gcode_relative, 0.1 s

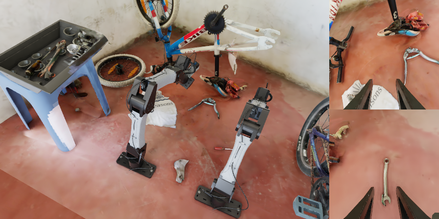R 605 -269 46, 68 -13 -72, -18 -98 1, 45. L 510 148 186, 71 -7 -70, -31 -92 -22, 45. Camera -431 -162 983, 62 30 -72, 43 -90 -1

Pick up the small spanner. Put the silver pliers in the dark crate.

T2 G91 G1 X4.2 Y-7.5 Z-12.3 A-0.9 B0.5 C-0.3 S45.3
